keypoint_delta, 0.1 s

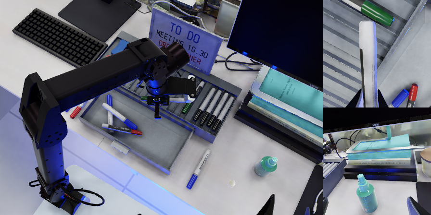R 305 702 79, 30 8 95, 94 17 -31, 88. L -3 741 389, 9 99 12, -5 12 -99, 14. Camera 867, 0 90 43, 100 0 0

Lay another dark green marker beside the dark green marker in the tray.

R500500500500500500500500500 L516502507500499511491504483
